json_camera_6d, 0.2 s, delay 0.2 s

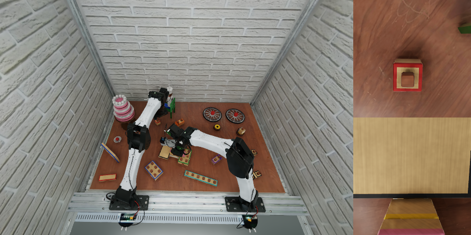R -7 209 886, -27 53 81, 29 -75 59, 31. L -126 -6 1000, -16 42 90, 82 -45 35, 55. Camera 889, 1 -62 -79
{"right": {"position": [-0.007, 0.209, 0.886], "rotation": [-0.917, -0.395, -0.048, 0.293, -0.754, 0.588], "gripper": 0.031}, "left": {"position": [-0.126, -0.006, 1.000], "rotation": [-0.546, -0.792, 0.273, 0.823, -0.446, 0.351], "gripper": 0.055}}

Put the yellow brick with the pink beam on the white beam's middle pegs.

{"right": {"position": [-0.006, 0.213, 0.890], "rotation": [-0.917, -0.397, -0.044, 0.297, -0.751, 0.590], "gripper": 0.000}, "left": {"position": [-0.125, -0.006, 1.000], "rotation": [-0.545, -0.793, 0.274, 0.824, -0.445, 0.350], "gripper": 0.054}}
